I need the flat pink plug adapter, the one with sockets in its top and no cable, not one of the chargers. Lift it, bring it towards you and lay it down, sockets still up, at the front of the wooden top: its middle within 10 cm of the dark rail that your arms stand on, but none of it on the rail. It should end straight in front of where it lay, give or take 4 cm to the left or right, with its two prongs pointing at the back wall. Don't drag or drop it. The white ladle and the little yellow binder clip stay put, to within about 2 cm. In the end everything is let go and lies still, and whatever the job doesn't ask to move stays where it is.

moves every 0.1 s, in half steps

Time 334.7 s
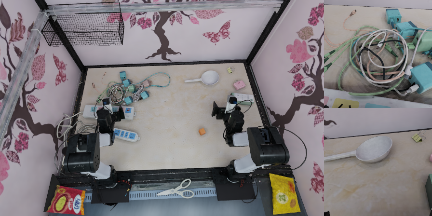C563 R580725374500524597600506498094 L426729369496541591600497506094

R513486510491498502492
R526472521482494503492
R555452546470488503495
R577446564460484503500
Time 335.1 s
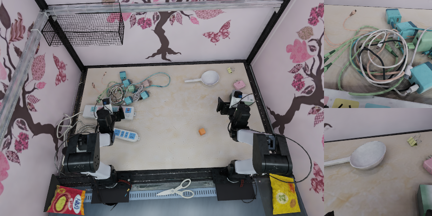C563 R587717380500529596600507498086 L426729369496541591600497506094

R589482570443476501500
R587524562429470499500
R584568557422466497500
R579586550421466495500
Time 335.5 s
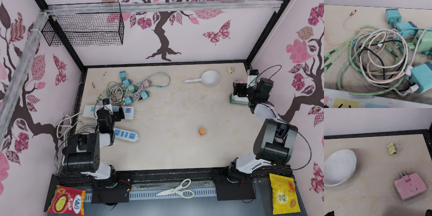C563 R608712397496551586600503503086 L426729369496541591600497506094

R571592547426464492500
R565588546430464488500
R544584532438466485500
R529584518443470485500
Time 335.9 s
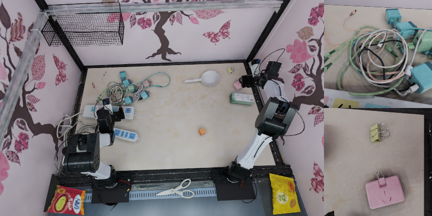C563 R621723410490574567599498517086 L426729369496541591600497506094

R510572497452476486500
R504560489459482489500
R496540478470488493500
R490524477479492496500
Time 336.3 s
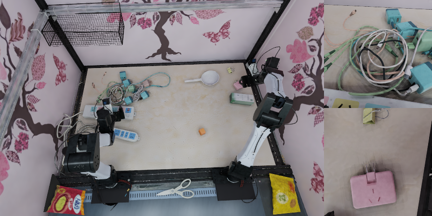C563 R624730411491583554597495524086 L426729369496541591600497506094

R486514478484494499500
R489510486490496500500
R490506490493496500500
R490506493494496502500
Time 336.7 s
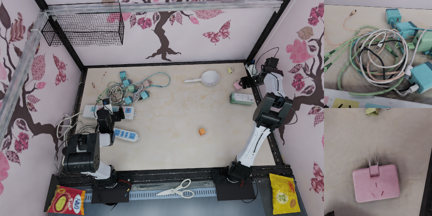C563 R623731410490585551597495526086 L426729369496541591600497506094

R491504494496496501500
R493504498
R496506498
R499506498
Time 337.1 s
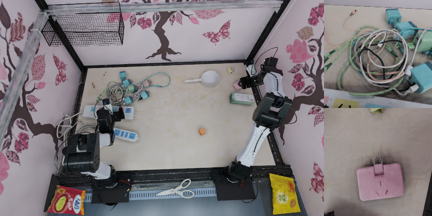C563 R622732409490586550596496527086 L426729369496541591600497506094

hold
hold
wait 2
R496518521500494500500
R493536540500486500500
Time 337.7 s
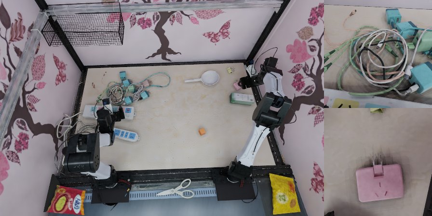C563 R623733411489586550596495528086 L426729369496541591600497506094

R489554551500482500500
R483566543497478502500
R481560525498484504500
R484546515501488504500
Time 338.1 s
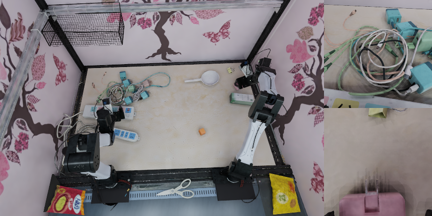C563 R622744417486587547593496536086 L426729369496541591600497506094

R486524505501494504500
R490514507505496504500
R490512507
R491512504
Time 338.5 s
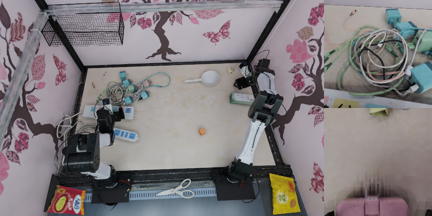C563 R622745418486587548593495537086 L426729369496541591600497506094

R490510503501498504495
R490510500501498504495
R490510500501498504494
R490510500
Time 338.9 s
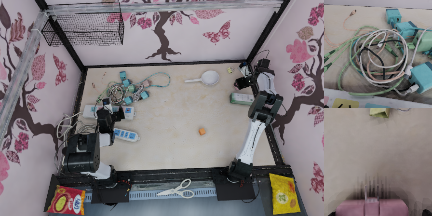C563 R621746418485586548593495537079 L426729369496541591600497506094

R492510499500498503465
R494506499500498503467
R497504500498500501481
R497504500498500501481
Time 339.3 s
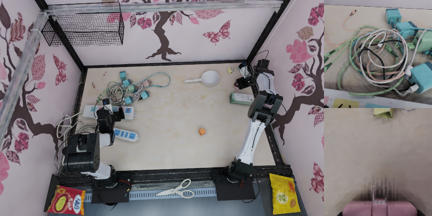C563 R621746418484586548593496538065 L426729369496541591600497506094

R497504500498500501481
R499488498
R499472498
R499440488
R500410480
R500398467
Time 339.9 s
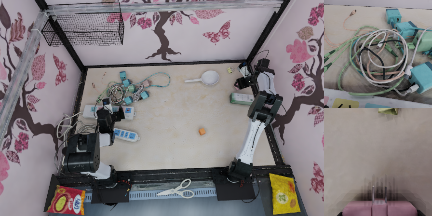C563 R620745416482588545593499538065 L426729369496541591600497506094

R504384459506500498490
R507388470509500496490
R508402481512500496490
R512426493512502496490
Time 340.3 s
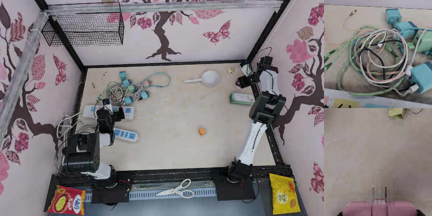C563 R618737413482587545592499539065 L426729369496541591600497506094

R511448491508502497490
R514452492505502496490
R516446498509502496490
R516446498509502496490
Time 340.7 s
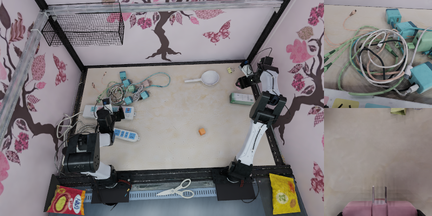C563 R619736412482587545592499539065 L426729369496541591600497506094

R513450500509502496490
R506468501
R500494500
R497514500
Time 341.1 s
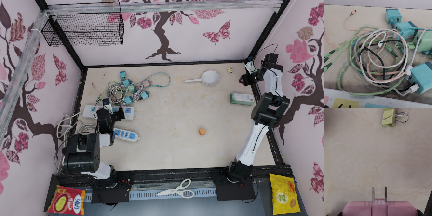C563 R620729413484585549592496538065 L426729369496541591600497506094

R497516500
R498516501
R498514501
R500514503
R501514502
R501514502
R501514502
R501512502
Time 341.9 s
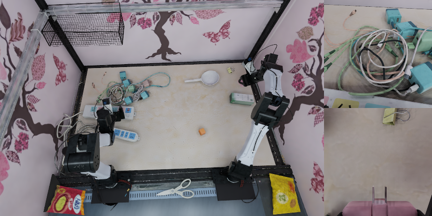C563 R620730412483586548592496538065 L426729369496541591600497506094

R501508502
hold
hold
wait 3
R502496476500504500490
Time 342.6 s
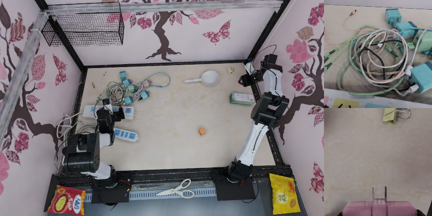C563 R620731412483586548592497538065 L426729369496541591600497506094

R504494452500506500490
R501486406500512500490
R509456380508518497490
R518430365515522493490
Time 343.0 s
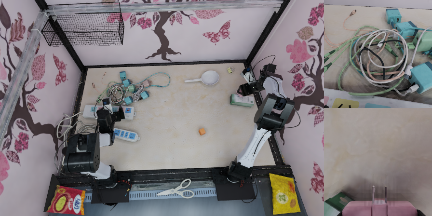C563 R618735395483589542594502534065 L426729369496541591600497506094

R523430362518522491490
R520448361516522491490
R515466355512520493490
R510478352509518496490
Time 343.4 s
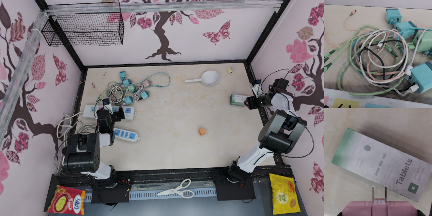C563 R620728373489588547597499524065 L426729369496541591600497506094

R510482349508518497490
R505486348508514497490
R498490346508512497490
R490498342504508499490
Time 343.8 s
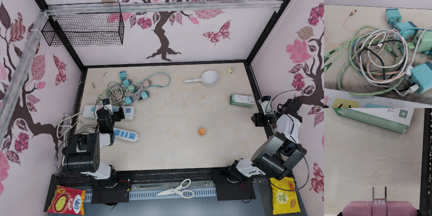C563 R624726344500586550599495509065 L426729369496541591600497506094

R483506337502506503490
R479516345501504504490
R471526353500500507490
R463532380502494509490
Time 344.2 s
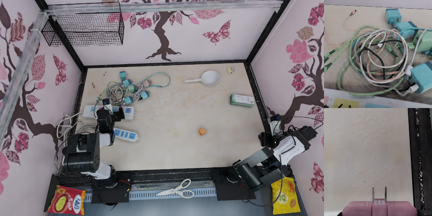C563 R627726321507586550600493499065 L426729369496541591600497506094

R461534399502490509490
R459534433503486508490
R459532456505484506490
R461522482506486508490
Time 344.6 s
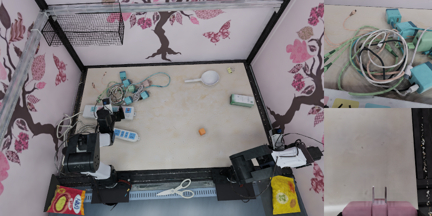C563 R627730306507587549600492499065 L426729369496541591600497506094

R465514497506488508490
R467508503506492508490
R468508504506496511490
R468510504506498511490
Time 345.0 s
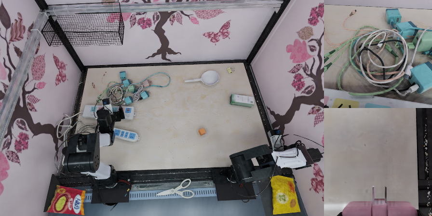C563 R627731306506586550600491503065 L426729369496541591600497506094

R468510504506498511490
R471508502504498509490
R483502501503500508490
R493498500
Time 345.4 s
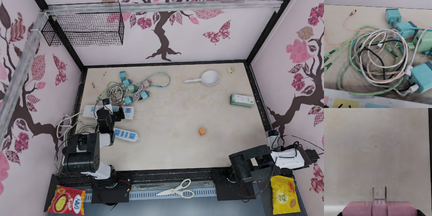C563 R623732306502586552600495503065 L426729369496541591600497506094

hold
hold
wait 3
R502522499
R502542499
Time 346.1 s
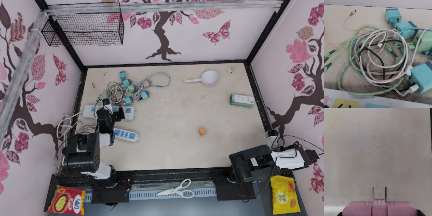C563 R622733306501585552600497503065 L426729369496541591600497506094

R503562500
R508568501
R517558502501500492490
R521548504501500489490
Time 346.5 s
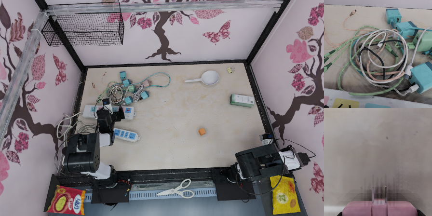C563 R620743306498586551600501503065 L426729369496541591600497506094

R522532503500500487490
R521522504501500489490
R517512502501500492490
R512508503501500494490
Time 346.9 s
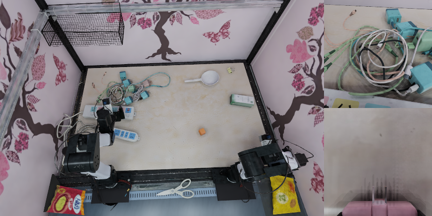C563 R622746306501585552600497503065 L426729369496541591600497506094

R508506501
R506504501
R504504499
R503504500
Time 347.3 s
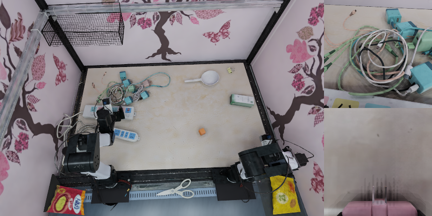C563 R622746306501585552600497503065 L426729369496541591600497506094

R503504500
R503504500
R500504500
R499504498
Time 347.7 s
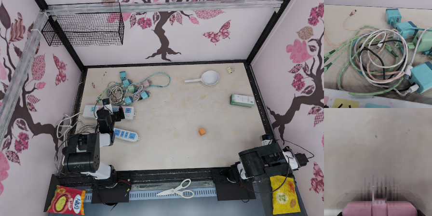C563 R623746307502585553600496503065 L426729369496541591600497506094

R499504498
R499504498
R499504498
R499504498
R498496497498500501522
R496490498498500501522
R499484498497500500517
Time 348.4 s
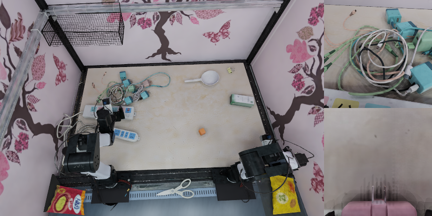C563 R623746307502585553600496503085 L426729369496541591600497506094

R499478498
R500462493
R503448488
R506422475
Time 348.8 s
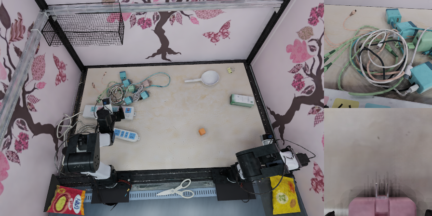C563 R623743306502585553600496503085 L426729369496541591600497506094

R505406464
R497406460
R485414461498494504500
R476444475499492508500
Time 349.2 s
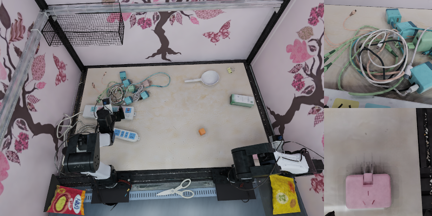C563 R626730300506585552600493500085 L426729369496541591600497506094

R473466488499492508500
R476480498499494506500
R484482499
R492482499
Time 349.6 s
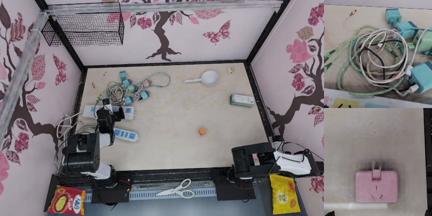C563 R624729299502585552600496503085 L426729369496541591600497506094

R493482498
R496484498
R499488498
R500496497
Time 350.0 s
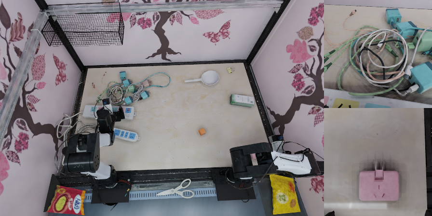C563 R623727299502585552600495504085 L426729369496541591600497506094

R502500499
hold
hold
hold
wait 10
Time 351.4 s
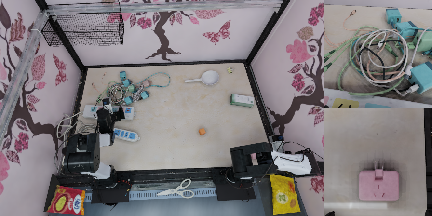C563 R623727299502585552600495504085 L426729369496541591600497506094

done
